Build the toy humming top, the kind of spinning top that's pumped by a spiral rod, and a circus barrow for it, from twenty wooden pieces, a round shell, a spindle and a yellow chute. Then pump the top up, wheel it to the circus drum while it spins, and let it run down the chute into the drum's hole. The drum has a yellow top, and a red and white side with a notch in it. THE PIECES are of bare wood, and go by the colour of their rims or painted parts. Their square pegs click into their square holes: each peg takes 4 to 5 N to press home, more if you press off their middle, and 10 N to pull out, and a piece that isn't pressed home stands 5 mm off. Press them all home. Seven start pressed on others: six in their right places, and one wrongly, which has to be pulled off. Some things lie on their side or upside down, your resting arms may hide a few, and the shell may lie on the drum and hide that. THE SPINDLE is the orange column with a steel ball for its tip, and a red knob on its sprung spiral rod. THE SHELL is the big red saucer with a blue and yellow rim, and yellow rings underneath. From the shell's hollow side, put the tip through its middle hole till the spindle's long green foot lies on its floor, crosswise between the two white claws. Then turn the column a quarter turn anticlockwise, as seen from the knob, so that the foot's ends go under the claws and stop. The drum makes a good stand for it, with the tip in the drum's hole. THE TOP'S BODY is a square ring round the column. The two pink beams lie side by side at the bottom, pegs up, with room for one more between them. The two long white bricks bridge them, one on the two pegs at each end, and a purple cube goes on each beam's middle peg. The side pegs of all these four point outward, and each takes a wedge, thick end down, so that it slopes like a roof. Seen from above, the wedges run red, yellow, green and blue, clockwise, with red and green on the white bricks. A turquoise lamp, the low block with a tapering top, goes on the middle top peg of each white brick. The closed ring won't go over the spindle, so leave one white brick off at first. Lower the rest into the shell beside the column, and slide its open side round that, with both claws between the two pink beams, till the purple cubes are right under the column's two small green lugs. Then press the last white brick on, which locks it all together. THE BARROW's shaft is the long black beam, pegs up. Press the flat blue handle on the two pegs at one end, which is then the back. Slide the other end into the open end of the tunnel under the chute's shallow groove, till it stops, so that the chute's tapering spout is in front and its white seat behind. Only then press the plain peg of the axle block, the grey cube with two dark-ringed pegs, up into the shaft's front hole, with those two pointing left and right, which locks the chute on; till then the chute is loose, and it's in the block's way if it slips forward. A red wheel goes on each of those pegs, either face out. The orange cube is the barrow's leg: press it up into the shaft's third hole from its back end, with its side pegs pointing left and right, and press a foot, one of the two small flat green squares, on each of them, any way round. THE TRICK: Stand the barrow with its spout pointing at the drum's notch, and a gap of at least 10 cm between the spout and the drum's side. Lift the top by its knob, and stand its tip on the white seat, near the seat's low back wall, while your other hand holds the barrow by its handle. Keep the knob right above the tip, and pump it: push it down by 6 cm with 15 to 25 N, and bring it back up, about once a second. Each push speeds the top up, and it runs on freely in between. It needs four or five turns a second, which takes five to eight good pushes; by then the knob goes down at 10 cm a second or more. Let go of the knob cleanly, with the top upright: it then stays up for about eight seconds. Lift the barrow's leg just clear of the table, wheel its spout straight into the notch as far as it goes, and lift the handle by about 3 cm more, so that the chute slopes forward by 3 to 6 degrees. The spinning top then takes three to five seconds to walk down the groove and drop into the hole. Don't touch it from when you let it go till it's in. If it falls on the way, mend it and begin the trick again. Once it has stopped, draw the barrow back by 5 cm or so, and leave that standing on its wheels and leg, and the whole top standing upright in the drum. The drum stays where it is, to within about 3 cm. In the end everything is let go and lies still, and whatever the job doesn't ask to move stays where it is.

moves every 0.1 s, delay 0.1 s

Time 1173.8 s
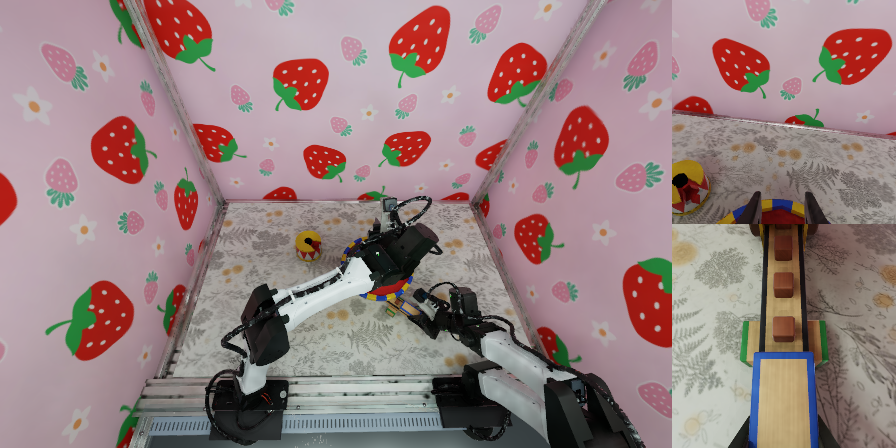C551 R562718333441567545561500580031 L531641371493526596599491509025

L491479496505498494490
L495495497502498497490
L498499498
L498500499
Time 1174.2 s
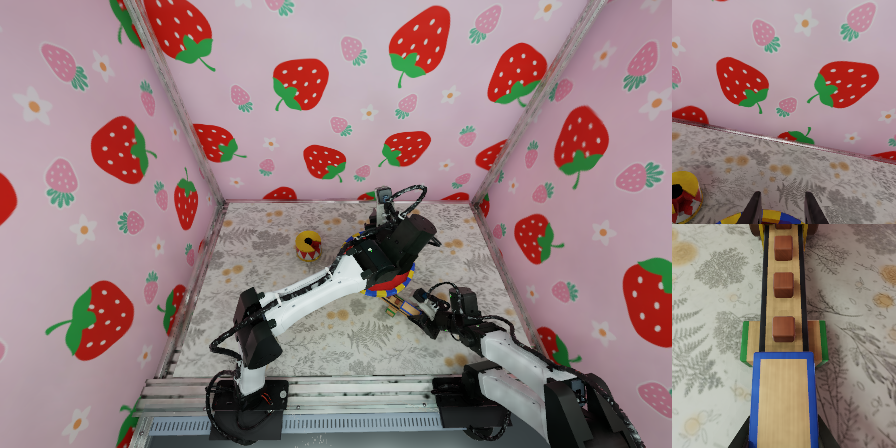C551 R562718333441567545561500580031 L529633370494522597598484510025

L498499498
L498499498
L498499498
L498500499
